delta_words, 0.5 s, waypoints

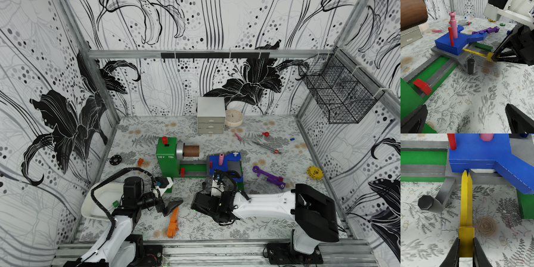R 68 810 332, 1 76 65, 100 0 -1, 17. L -106 775 333, 82 37 44, 47 0 -88, 95. Camera 884, 0 77 64, 100 0 0

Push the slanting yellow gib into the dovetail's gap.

R right 3 down 4 away 1 tipnear 1 close 14 L up 1 near 1 tipaway 0 open 1
